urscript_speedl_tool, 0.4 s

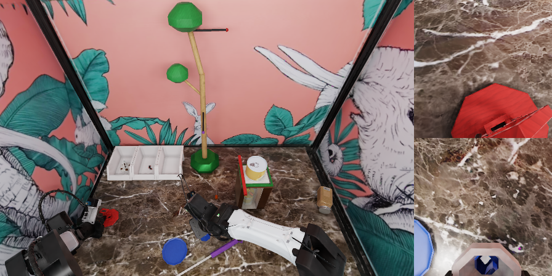R -35 781 322, -27 89 37, 83 2 55, 45. L -450 848 368, 12 67 73, 99 0 -17, 5. Camera 882, -1 71 70, 100 1 0

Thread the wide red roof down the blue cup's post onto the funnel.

speedl(in_tool([0.037, -0.008, 0.000, 0.03, 0.19, 0.03]), a=5) # right
rq_move(255) # right
speedl(in_tool([0.000, 0.000, 0.000, 0.00, 0.00, 0.00]), a=5) # left
rq_move(255) # left
